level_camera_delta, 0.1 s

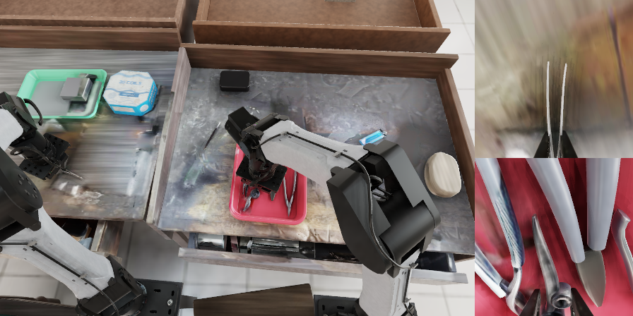R 38 698 270, 0 100 -1, 90 0 -44, 28. L -483 687 319, -17 98 6, 38 1 93, 10. Camera 704, -3 90 45, 100 3 0

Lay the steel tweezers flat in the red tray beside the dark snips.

R500500500500500500491 L501498499500500499490
